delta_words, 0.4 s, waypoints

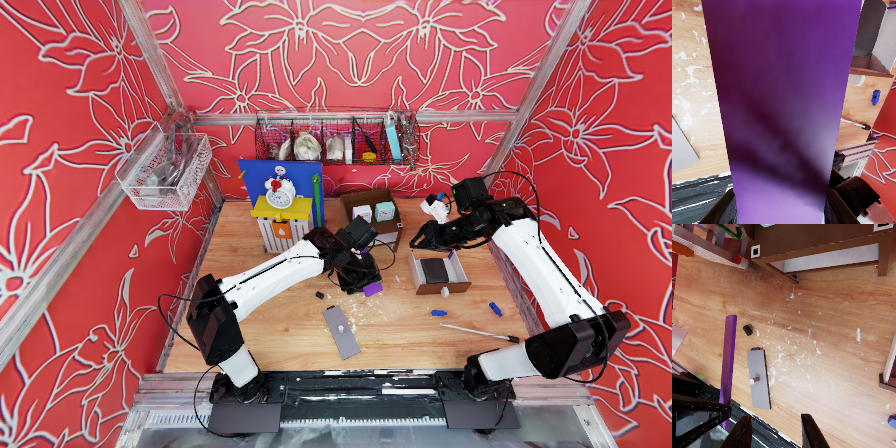R 214 587 440, -57 78 25, 82 52 24, 32. L 86 659 362, 49 87 7, 85 -49 21, 51. Camera 862, -1 75 66, 100 1 0

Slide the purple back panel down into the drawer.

R left 52 up 5 away 2 tipnear 10 ccw 6 tipleft 9 close 1 L left 24 up 32 away 8 tipaway 6 tipright 8 close 40
